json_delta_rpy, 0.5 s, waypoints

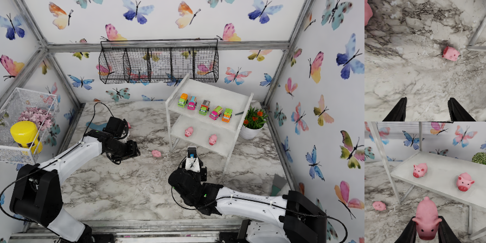R 264 -107 193, 95 -6 -31, -4 -100 6, 26. L 333 157 108, 26 -30 -92, 8 -94 33, 53. Camera -122 -61 893, 63 -1 -77, -1 -100 0

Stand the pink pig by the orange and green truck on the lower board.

{"right": {"position": {"x": -4.8, "y": -87.2, "z": 25.6}, "rotation": {"roll": 2.6, "pitch": 0.9, "yaw": -23.6}, "grip": 0.25}, "left": {"position": {"x": 36.5, "y": 55.6, "z": -10.4}, "rotation": {"roll": 5.5, "pitch": -24.3, "yaw": -13.3}, "grip": 0.61}}
